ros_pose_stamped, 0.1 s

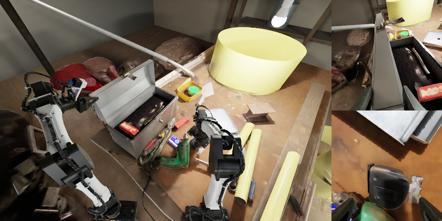R 385 -205 61, 19 -3 -98, -69 -72 -11, 90. L 397 352 386, 78 -54 -30, -61 -77 -19, 43. Camera -96 -25 846, 68 3 -74, 6 -100 1
right_pose: {position: {x: 0.3851, y: -0.2050, z: 0.0609}, orientation: {x: -0.922, y: 0.375, z: -0.093, w: 0.020}}
right_gripper: {position: 0.0902}
left_pose: {position: {x: 0.3971, y: 0.3523, z: 0.3856}, orientation: {x: 0.742, y: -0.318, z: 0.579, w: 0.119}}
left_gripper: {position: 0.0427}

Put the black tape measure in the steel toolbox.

right_pose: {position: {x: 0.3857, y: -0.2065, z: 0.0600}, orientation: {x: -0.921, y: 0.378, z: -0.094, w: 0.019}}
right_gripper: {position: 0.0904}
left_gripper: {position: 0.0200}
